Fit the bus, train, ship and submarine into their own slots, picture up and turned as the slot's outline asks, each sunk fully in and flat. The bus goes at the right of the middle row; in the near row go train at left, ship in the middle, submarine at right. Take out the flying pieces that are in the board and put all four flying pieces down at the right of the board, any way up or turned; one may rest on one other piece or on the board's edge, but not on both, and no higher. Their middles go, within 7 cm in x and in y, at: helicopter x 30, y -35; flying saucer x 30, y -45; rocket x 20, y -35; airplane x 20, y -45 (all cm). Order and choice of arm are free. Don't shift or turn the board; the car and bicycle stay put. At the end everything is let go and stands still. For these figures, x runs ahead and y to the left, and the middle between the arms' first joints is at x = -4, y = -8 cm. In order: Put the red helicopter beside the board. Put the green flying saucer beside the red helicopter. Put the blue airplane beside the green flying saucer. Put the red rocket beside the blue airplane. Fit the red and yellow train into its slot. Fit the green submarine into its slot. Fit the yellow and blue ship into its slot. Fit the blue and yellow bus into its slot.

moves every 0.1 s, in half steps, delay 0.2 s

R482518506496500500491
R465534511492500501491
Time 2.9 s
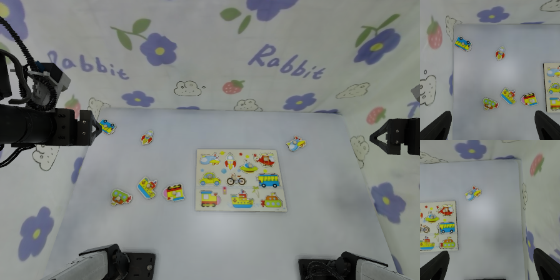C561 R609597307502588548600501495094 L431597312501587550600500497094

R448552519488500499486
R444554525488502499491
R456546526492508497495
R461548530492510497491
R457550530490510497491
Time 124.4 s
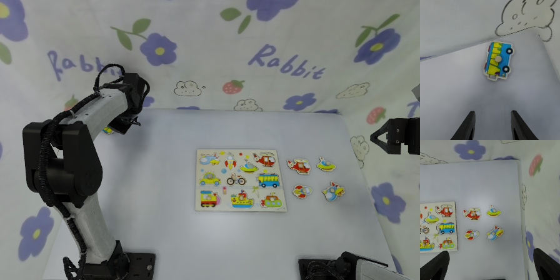C561 R609597307502588548600501494094 L417656352440579515527503596041

L445484517506478516500
L448488521507478515500
L447490517506480516500
L453484509505482514500
L465482507505486514500
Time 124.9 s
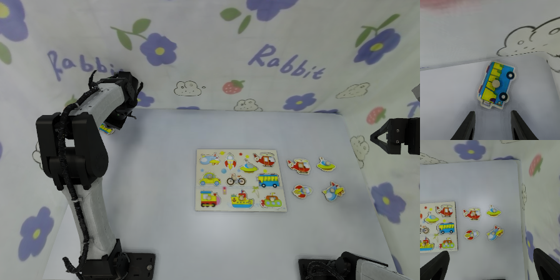C561 R609597307502588548600501494094 L408660357435575507514503599041

L470480505505488512500
L474482504505490512500
L474486504505490512500
L474486504505490512500
L473486507505490512500
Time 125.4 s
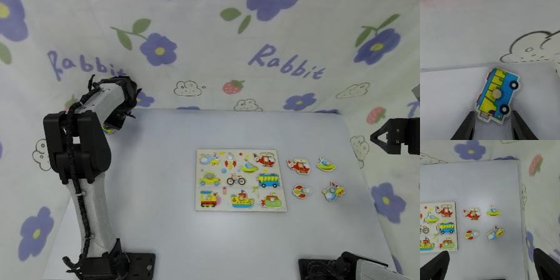C561 R609597307502588548600501494094 L405663358433574502508504600041

L474480506505492510500
L474474504505494510500
L476470502505494510500
L478468504505496510500
L478468504505496510500
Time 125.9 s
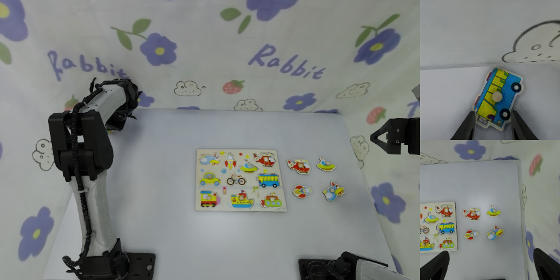C561 R609597307502588548600501494094 L404666358432573500505504600041

L480470504505496510500
L482474504505496508500
L488480501505498506500
L494488501
L500492500
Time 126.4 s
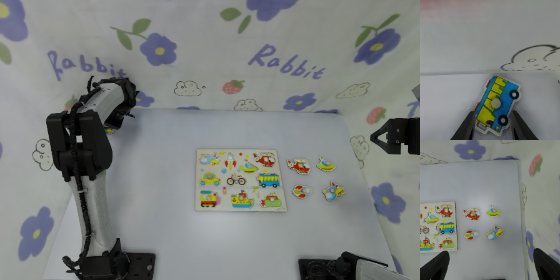C561 R609597307502588548600501494094 L402663358429571500503503600041

L502492500
L502494500
L502494500
L502494500
L502494502
L502492504
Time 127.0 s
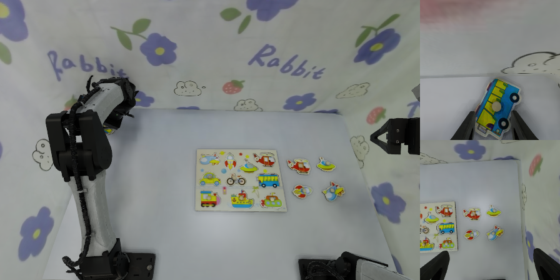C561 R609597307502588548600501494094 L401663358429570500502503600041

L501490506
L500490504
L502490504
L502492504
L500496502
